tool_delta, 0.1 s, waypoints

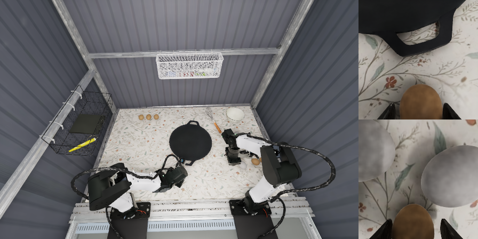R 311 867 389, 17 98 0, 3 -1 -100, 54. L -16 871 312, 29 80 53, 87 2 -50, 54. Camera 890, -1 77 64, 100 2 0

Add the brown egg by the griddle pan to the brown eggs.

R500496499498501500492 L508503502499500499492
